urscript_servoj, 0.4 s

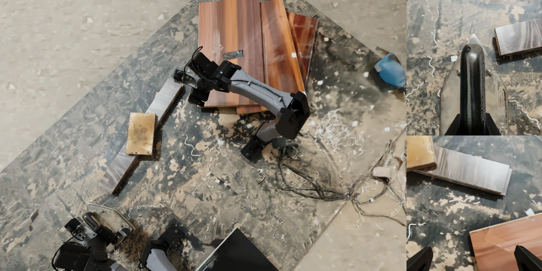R joints 9 83 73 -54 -9 -18, 337 -233 184, 39 23 -89, 49 -87 -1, 91. L joints 24 55 55 -63 11 21, 213 380 187, 47 2 -88, 2 -100 -1, 23. Camera 61 -2 1062, 14 -14 -98, -72 -69 0
servoj([0.1491, 1.4520, 1.2712, -0.9385, -0.1497, -0.3225]) # right
rq_move(2) # right
servoj([0.4116, 0.9524, 0.9605, -1.1035, 0.1837, 0.3579]) # left
rq_move(190) # left

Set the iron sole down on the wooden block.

rq_move(0) # right
servoj([-0.0112, 1.0818, 1.1919, -1.0091, 0.0953, 0.1799]) # left
rq_move(230) # left
